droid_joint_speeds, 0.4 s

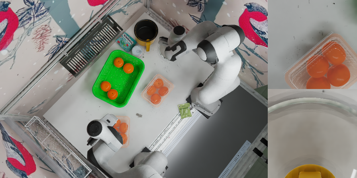R joints -17 18 -1 -152 1 169 92, 391 -436 49, -1 0 -100, -92 -40 1, 17. L joints -1 -38 0 -159 1 118 45, 321 302 306, -5 1 -100, -1 -100 -1, 78. Camera 211 190 1523, 12 -14 -98, -74 -67 1

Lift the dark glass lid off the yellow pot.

[0.00, 0.05, 0.00, 0.02, 0.00, 0.04, 0.00, 0.87, 0.00, 0.00, 0.00, 0.00, 0.00, 0.00, 0.00, 0.00]
